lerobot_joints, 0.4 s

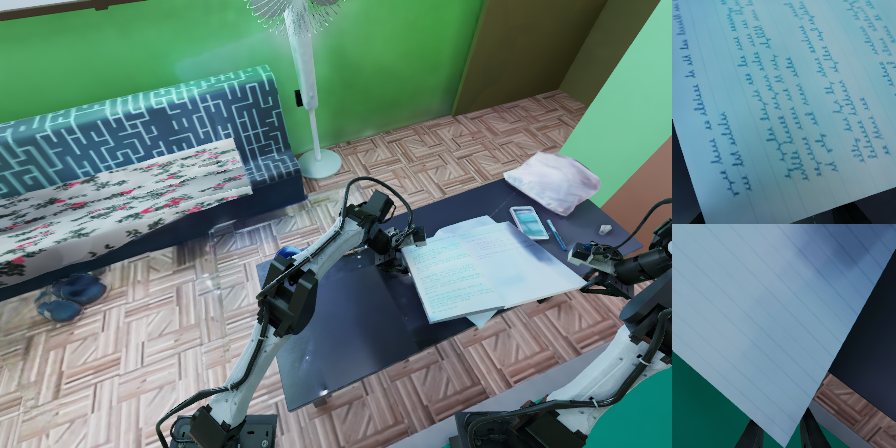R joints -47 130 111 -79 -19 -107, 320 -572 64, 16 31 -94, 86 -52 -2, 22. L joints -36 151 138 -54 38 50, 412 -122 53, -10 -68 -73, -99 10 5, 62. Camera -40 50 802, 62 2 -79, -1 -100 -3
{"right_j1.pos": -46.9, "right_j2.pos": 129.8, "right_j3.pos": 110.9, "right_j4.pos": -78.6, "right_j5.pos": -18.9, "right_j6.pos": -106.6, "right_grip.pos": 24, "left_j1.pos": -36.1, "left_j2.pos": 151.1, "left_j3.pos": 138.2, "left_j4.pos": -53.5, "left_j5.pos": 37.9, "left_j6.pos": 49.9, "left_grip.pos": 68}

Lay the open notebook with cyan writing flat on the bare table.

{"right_j1.pos": -44.1, "right_j2.pos": 123.9, "right_j3.pos": 103.3, "right_j4.pos": -77.2, "right_j5.pos": -23.9, "right_j6.pos": -105.2, "right_grip.pos": 21, "left_j1.pos": -36.8, "left_j2.pos": 143.6, "left_j3.pos": 127.5, "left_j4.pos": -47.5, "left_j5.pos": 43.4, "left_j6.pos": 50.9, "left_grip.pos": 67}
